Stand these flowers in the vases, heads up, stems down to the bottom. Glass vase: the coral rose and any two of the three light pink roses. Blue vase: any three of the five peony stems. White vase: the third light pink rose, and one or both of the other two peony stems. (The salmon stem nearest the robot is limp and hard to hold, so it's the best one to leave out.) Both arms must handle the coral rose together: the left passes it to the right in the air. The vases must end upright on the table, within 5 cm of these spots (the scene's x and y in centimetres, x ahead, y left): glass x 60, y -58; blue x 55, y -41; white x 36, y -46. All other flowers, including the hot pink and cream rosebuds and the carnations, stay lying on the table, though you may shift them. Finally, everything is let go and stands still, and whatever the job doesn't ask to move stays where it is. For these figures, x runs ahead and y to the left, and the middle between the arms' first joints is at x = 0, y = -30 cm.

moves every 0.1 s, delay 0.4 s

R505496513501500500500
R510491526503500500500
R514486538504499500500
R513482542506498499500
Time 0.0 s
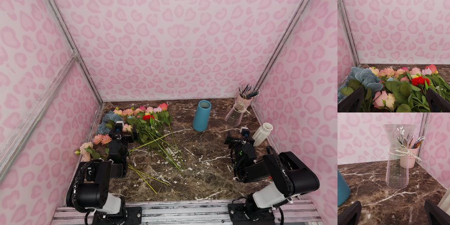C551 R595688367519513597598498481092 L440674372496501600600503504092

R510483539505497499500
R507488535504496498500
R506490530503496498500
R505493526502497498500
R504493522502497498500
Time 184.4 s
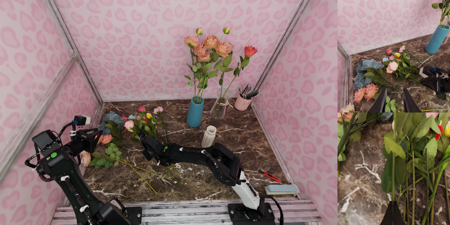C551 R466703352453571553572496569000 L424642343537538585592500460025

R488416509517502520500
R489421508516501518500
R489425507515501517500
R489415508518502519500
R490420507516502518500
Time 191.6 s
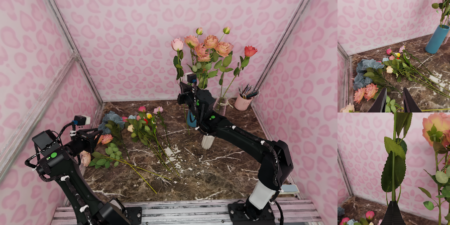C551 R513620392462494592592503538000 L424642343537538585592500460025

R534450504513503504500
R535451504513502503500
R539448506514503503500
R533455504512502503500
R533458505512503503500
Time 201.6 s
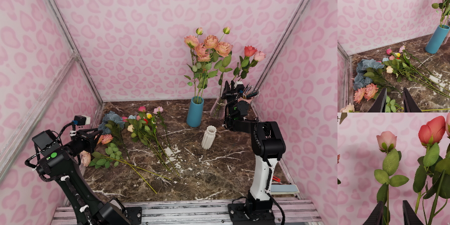C551 R584643423495458591600504508029 L424642343537538585592500460025

R502494462 L511515515487490500500
R503486457503500501500 L510518517485487500500
R502486462504500501500 L504518515486485500500
R500494462501497499523 L501518516486483501500
R498503462497494497523 L502520517486483501500
R496509460493492495512 L505521519486483501500
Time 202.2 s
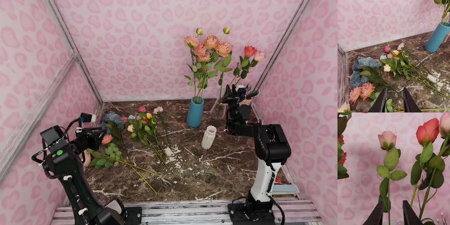C551 R585644415494461592600504508029 L429644346536545582592496461025

R495511461492490494517 L505523521486482501500
R492517463490488494517 L505524523487481501500
R490525465488487494509 L505523524488481501500
R491525478489490496500 L499515518492484502500
R491526478489489496514 L500514519493484502500
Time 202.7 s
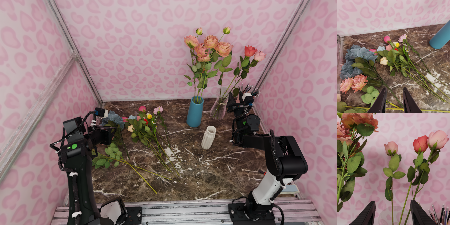C551 R586641397490462592599502512056 L436651351528559576596490473025

R491528475488488495514 L504513521493484502500
R492532467486487494508 L510515526492484502500
R492523477490489496500 L506508522495486502500
R490524476489489496507 L504509522496485502500
R491530474487488495507 L507510523496484502500
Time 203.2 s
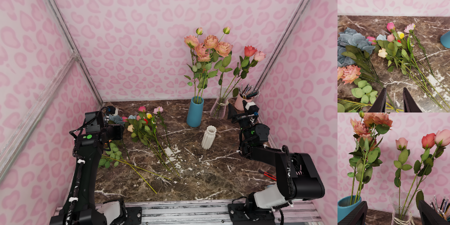C551 R584645382477472593597497524078 L441661357518572567598486488025

R492535466485487495500 L512515527494484502500
R493526476489489496500 L509511522495487502500
R491528475488488496500 L507512522495486502500
R492533472486487495500 L509513522495485502500
R493535463485486495500 L514520525492484502500
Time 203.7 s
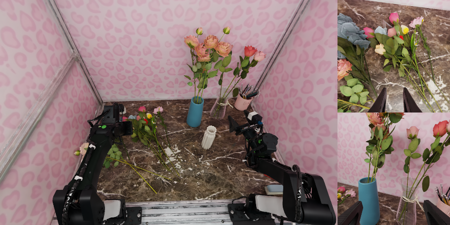C551 R584651369464483592593496535088 L448669364511580559599486501025

R492528473488488496500 L510518517493487502500
R491530473487487496500 L509520515493486502500
R493533471485486497500 L509521516492485503500
R496533464485486497500 L513525522491484503500
R493528467487486498500 L516533522489484503500
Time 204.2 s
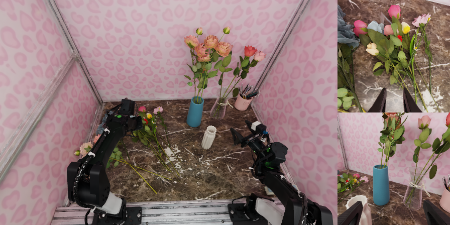C551 R584656356454492588589495546088 L456677373505586551598486514025

R491528473487486500500 L513536518488484503500
R491526477487487501500 L511534516488484504500
R494521485490491502500 L507532513489485504500
R494512491494493501500 L504529509490486504500
R495506496497495500500 L500526504491488504500
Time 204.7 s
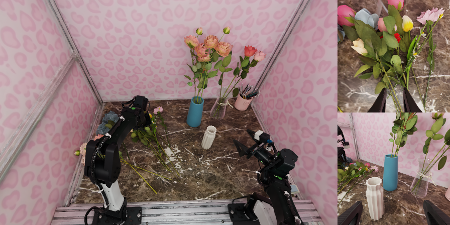C551 R584661344444503583583494556089 L463688381499592540595489529025

R497504499497496500500 L498522503492490505500
R498502500498497500500 L498518502493491505500
L498513500495494505500
L497512498495495505500
R500497501 L496512498496495505500
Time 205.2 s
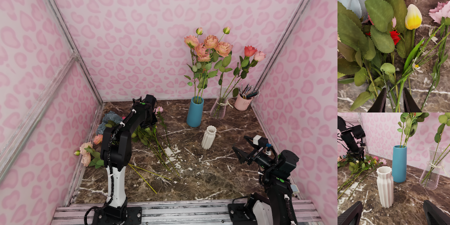C551 R583666340438509578578500562089 L467699387495596528590492542025

R500498501 L496513500496495505500
L496515500495495505500
L497514500495496505500
L497512499496496505500
L496509497496497505500
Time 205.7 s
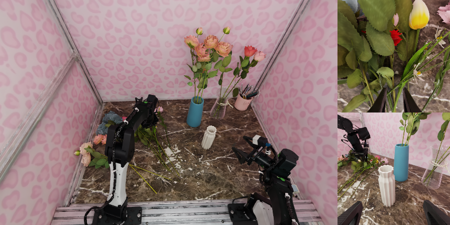C551 R582667339436511576577501564089 L468703388494597523588494548025

L496507497497498505500
L496506497498499505500
L496506497498499505500
L496506497498499505500
L496506497498499505500
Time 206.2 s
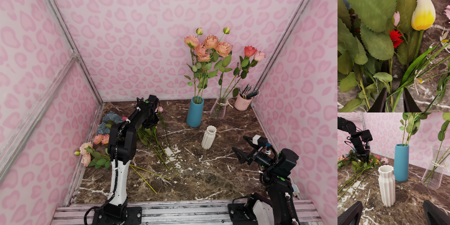C551 R582667340436511576577501564089 L468706389493598520586496551025

L496506497498499504500
L497504498498499503500
L497501499
hold
hold
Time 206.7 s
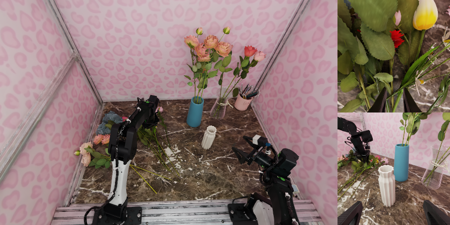C551 R582667340436511576577501564089 L468707389491598519586498551025

hold
hold
hold
L499506502501498500500
L497513503501496500500
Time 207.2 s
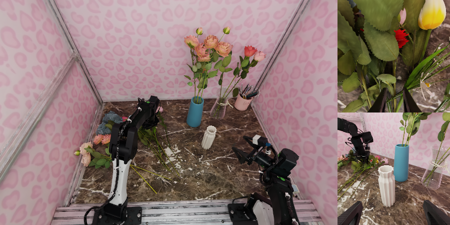C551 R582667340436510576577500564089 L467708388488598518585501552025

L496519504501496500500
L496523503501497500500
L497522501
L497519501
L497516503
L496515503
L496516502
L495516501
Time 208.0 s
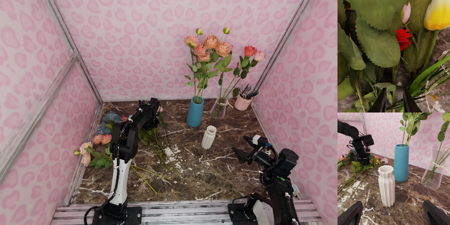C551 R582667340436510576577500564089 L467712389488598518584500555025

L494516501
L494513500
L494511499
L494508499
L495508498
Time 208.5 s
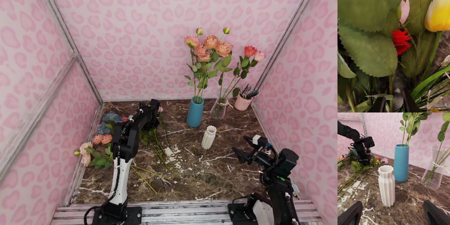C551 R582667340436510576577500564089 L467715390488597519584499555025

L495507498
L494508498
L495506498
L497504499
L499502500
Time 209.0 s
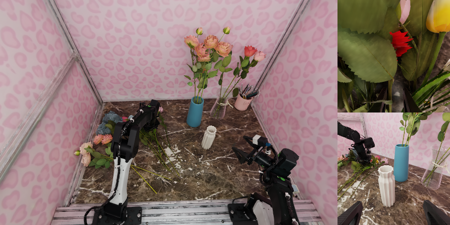C551 R582667340436510576577500564089 L467717391488597520584499555025

hold
hold
hold
L500500499499500501475
L500500500499500501475
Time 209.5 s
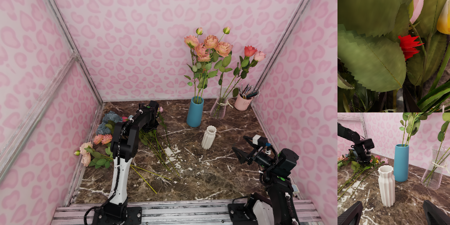C551 R582667340436510576577500564089 L466718390488597519583500556025

L501500500499500500491
L502500501
L502500501
L502500501
L502500500
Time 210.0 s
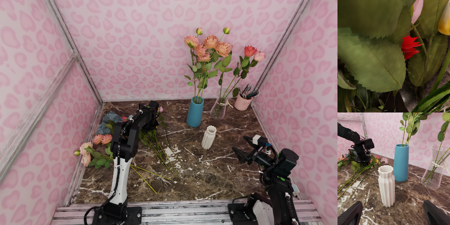C551 R582667340436510576577500564089 L465718390487597519583501556002

hold
L498489504503500501500
L494479509506500503500
L489464517510500505500
L484449524514500508500
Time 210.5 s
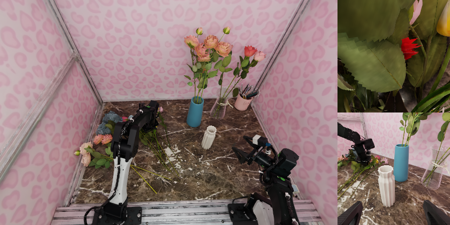C551 R582667340436510576577500564089 L465718390487597519583501556001

L478438530517500509500
L474432532518500510500
L471427533520500511500
L470423533521500511500
L478436522517500509500
L479434522517499509500
L478431522518499509500
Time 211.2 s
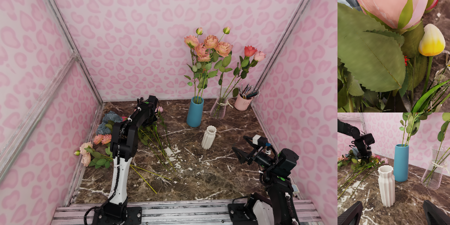C551 R582667340436510576577500564089 L462710396481595526584501555000

L477423526521499510500
L475420524522499511500
L480433517518499509500
L484429514519500509500
L485424514521500510500
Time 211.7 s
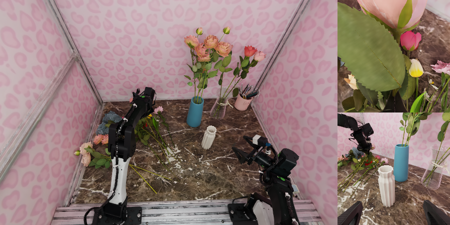C551 R582667340436510576577500564089 L456696406473588540584501555000

L487424512522499509500
L488424511522499508500
L491436508519499505500
L494447505515499503500
L495457503512499502500
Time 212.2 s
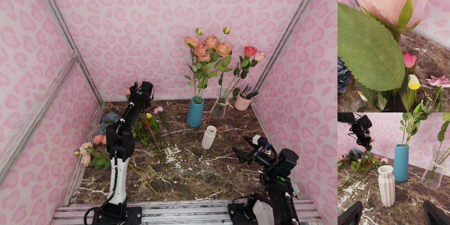C551 R582667340436510576577500564089 L450682412464578551584504554000

L496461501511499502500
L496461501511499501500
L497462501511499501500
L497466500509499500500
L498476500506499500500
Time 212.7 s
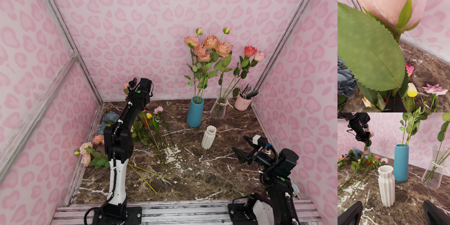C551 R582667340436510576577500564089 L448674414460572557584503554000

L499490500
hold
L501504501
L501504501
L501503501
